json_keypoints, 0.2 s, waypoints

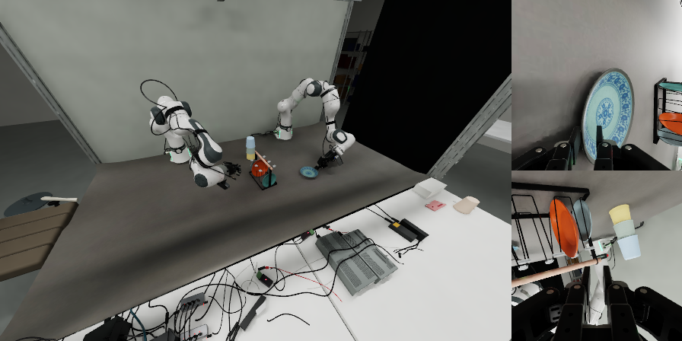R 528 -160 196, -62 68 -39, -78 -56 27, 17. L 588 469 32, -1 -79 -62, 0 -62 79, 23. Camera 1357 -377 828, -73 30 -62, 39 92 0
{"right": {"points": [602.9, -242.2, 242.1, 542.6, -150.2, 190.7, 514.0, -170.8, 200.5]}, "left": {"points": [589.3, 562.9, 106.4, 588.4, 455.4, 49.0, 588.2, 481.8, 15.4]}}

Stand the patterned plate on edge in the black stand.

{"right": {"points": [602.0, -241.8, 238.0, 540.2, -151.1, 186.1, 511.9, -172.1, 196.2]}, "left": {"points": [590.7, 560.2, 101.6, 590.8, 452.6, 44.3, 590.7, 479.4, 10.3]}}
